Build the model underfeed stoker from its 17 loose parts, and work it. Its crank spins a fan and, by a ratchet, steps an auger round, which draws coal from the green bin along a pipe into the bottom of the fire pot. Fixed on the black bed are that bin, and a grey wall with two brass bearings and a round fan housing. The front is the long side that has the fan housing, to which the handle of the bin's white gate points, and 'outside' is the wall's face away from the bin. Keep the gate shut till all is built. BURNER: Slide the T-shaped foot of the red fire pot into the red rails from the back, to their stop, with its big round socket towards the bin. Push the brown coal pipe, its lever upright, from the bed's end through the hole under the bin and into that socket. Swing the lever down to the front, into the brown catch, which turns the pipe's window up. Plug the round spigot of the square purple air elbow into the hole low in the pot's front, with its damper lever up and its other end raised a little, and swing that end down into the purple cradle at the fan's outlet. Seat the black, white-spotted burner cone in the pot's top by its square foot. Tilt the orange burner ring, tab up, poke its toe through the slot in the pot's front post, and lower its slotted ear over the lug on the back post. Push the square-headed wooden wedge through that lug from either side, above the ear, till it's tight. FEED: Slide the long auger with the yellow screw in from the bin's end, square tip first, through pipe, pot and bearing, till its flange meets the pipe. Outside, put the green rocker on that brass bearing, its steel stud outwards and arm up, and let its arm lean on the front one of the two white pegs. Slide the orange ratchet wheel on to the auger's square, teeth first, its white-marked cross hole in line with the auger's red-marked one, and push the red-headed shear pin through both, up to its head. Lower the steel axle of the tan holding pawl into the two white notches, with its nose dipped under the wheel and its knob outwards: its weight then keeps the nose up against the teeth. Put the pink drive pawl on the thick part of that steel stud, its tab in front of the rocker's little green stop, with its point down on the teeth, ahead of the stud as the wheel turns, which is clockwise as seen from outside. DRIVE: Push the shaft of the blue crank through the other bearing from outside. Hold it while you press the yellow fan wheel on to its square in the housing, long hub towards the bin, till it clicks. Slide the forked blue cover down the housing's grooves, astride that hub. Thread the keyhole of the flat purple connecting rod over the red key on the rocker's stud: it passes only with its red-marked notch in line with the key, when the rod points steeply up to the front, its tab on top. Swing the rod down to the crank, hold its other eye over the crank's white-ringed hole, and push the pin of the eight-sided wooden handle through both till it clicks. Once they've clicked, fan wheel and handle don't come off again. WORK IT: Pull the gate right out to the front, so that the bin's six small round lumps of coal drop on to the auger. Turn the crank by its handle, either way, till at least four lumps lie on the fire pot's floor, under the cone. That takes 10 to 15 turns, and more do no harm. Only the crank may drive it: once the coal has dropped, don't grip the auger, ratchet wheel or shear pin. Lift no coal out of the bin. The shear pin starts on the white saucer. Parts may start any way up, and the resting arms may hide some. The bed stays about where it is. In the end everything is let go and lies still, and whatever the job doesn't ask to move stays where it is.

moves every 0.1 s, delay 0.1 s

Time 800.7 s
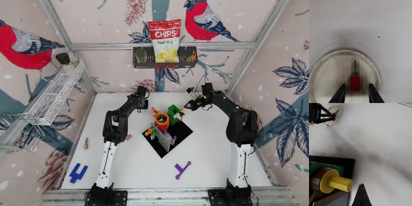C550 R552680395437572529568532567000 L477698410505587549600498494034

L497500500
L497499500
L497499501
L497499501
L497499500
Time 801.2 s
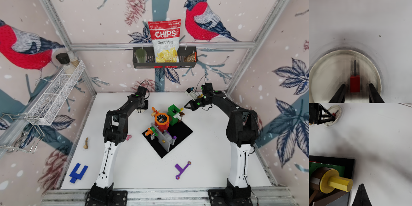C550 R552680395437572529568532567000 L477699410505587548600498494034

L497500500
L497501500
L497501500
L497501500
L497500500
L497500500
L497500500
L497501499
L497501499
L497501499
L497501499
L497501499
L497501499
L497501499
L498501499
L498501499
L499501499
L499501499
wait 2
L499501499499499500466
